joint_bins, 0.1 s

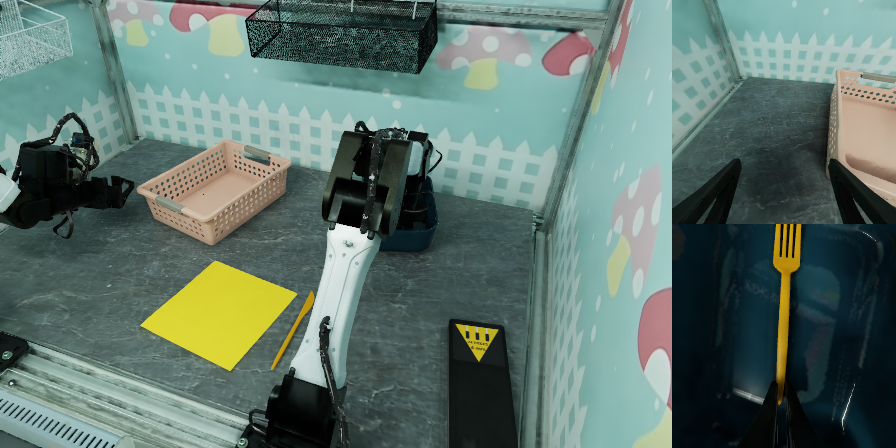R joints 0 137 112 -45 -9 -24, 542 -285 16, 33 15 -93, 42 -91 0, 6. L joints -3 88 21 46 -9 -4, 388 318 95, 93 12 -34, 14 -99 2, 91. Camera -298 -460 656, 76 28 -59, 35 -94 0

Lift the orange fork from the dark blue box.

128 126 132 123 128 129 0 128 128 128 128 128 128 255
